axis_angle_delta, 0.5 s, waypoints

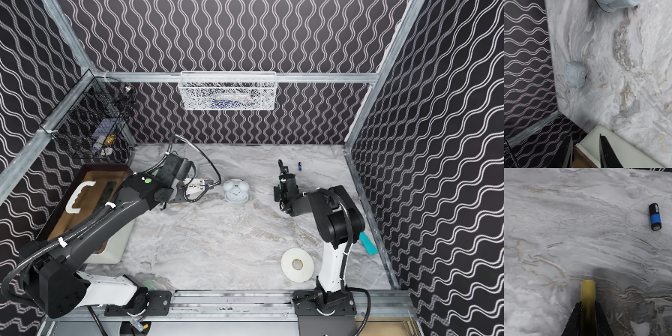R 453 -207 30, 76 2 -64, 6 -100 4, 14. L 335 180 228, 63 6 -77, -77 -6 -64, 27. Camera -118 -55 883, 63 -1 -78, -1 -100 1

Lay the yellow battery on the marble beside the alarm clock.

right position: -4.4 5.7 2.5; rotation: 0.17 -0.33 0.93 18.1; gripper: 0.8
left position: 0.0 0.0 0.0; gripper: 2.8
